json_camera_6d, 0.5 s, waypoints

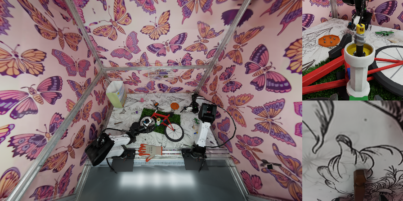R 517 132 1008, 32 64 70, 17 -76 62, 38. L 20 210 774, 86 -29 41, 49 67 -55, 37. Camera 883, -2 -64 -77
{"right": {"position": [0.517, 0.132, 1.008], "rotation": [-0.933, 0.078, 0.350, 0.170, -0.764, 0.623], "gripper": 0.038}, "left": {"position": [0.020, 0.210, 0.774], "rotation": [0.115, -0.681, -0.723, 0.492, 0.672, -0.554], "gripper": 0.037}}

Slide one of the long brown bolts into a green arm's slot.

{"right": {"position": [0.515, 0.128, 1.001], "rotation": [-0.937, 0.077, 0.340, 0.164, -0.763, 0.625], "gripper": 0.000}, "left": {"position": [0.020, 0.209, 0.774], "rotation": [0.121, -0.683, -0.721, 0.496, 0.670, -0.552], "gripper": 0.038}}
